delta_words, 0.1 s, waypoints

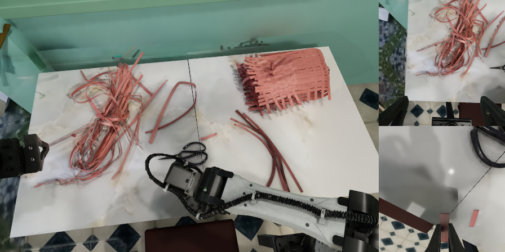R 33 702 88, -5 99 10, 74 -3 67, 10. L -343 448 143, -7 88 48, 99 1 13, 94. Camera 763, 0 92 40, 100 0 0

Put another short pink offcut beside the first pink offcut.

R right 18 up 8 away 4 tipaway 2 cw 1 tipleft 4 close 10 L right 0
